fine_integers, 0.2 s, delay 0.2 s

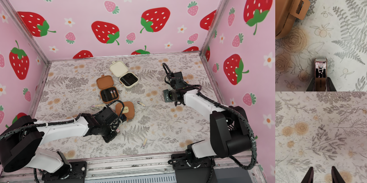R 331 -243 92, 52 5 -85, 9 -100 0, 30. L 163 80 18, 15 -25 -96, -85 -52 1, 19. Camera -136 -45 849, 56 -2 -83, -7 -100 -2
33143,-24343,9190,-29958,-1405,-8492,2951,16314,8026,1834,25874,-14518,3799,1854

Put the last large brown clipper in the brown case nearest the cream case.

33128,-24358,9169,-29961,-1421,-8486,2980,16243,8597,3517,26121,-14501,3469,1150
